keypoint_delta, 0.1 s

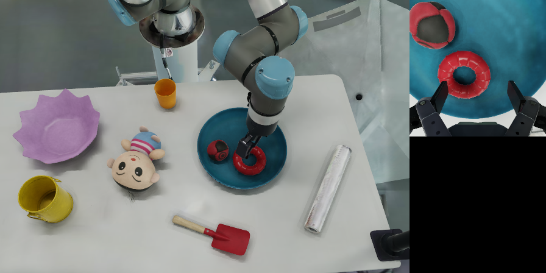R 141 826 397, 0 100 -3, 66 2 75, 88. Camera 887, 0 89 46, 100 -1 0

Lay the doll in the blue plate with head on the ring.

R415484514477487487518506435
